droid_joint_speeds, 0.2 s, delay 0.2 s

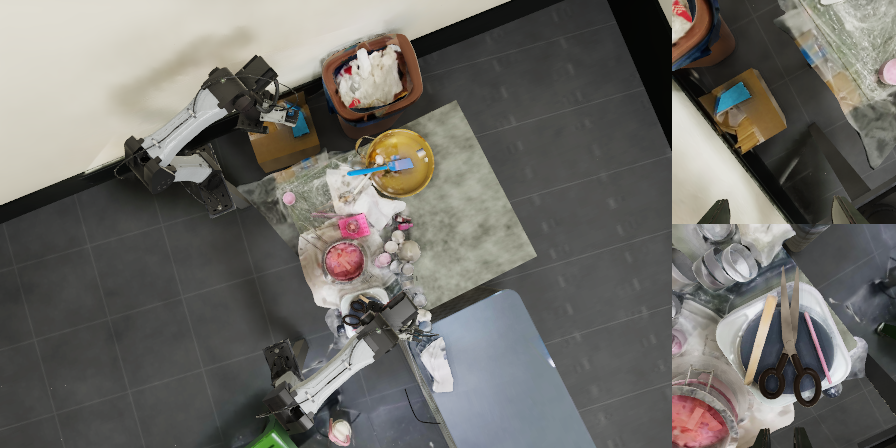R joints 17 94 87 -80 3 54, 291 -231 175, 5 -5 -100, -60 -80 0, 14. L joints 20 74 73 -81 12 53, 225 353 201, 20 -15 -97, -56 -83 1, 55. Camera 253 -49 1489, 3 7 -100, 92 -38 0

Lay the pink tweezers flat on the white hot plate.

[-0.01, 0.02, 0.02, 0.00, 0.00, -0.01, 0.85, 0.00, 0.00, 0.00, 0.00, 0.00, 0.00, 0.39]
